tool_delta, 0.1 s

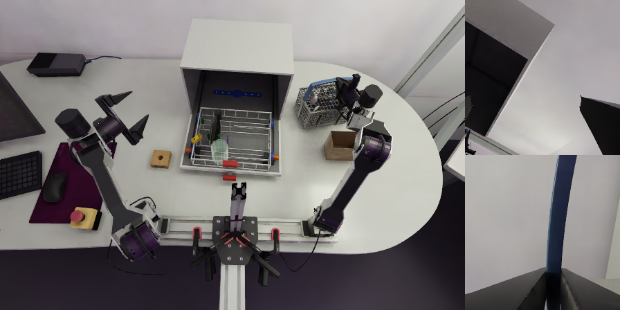R 427 702 728, -22 9 97, -2 100 -9, 9. L -287 582 490, 54 11 83, -36 -87 35, 87. Camera 920, 1 88 48, 100 -1 0

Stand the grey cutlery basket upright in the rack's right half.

R493452485504498496491 L503497500500501499501
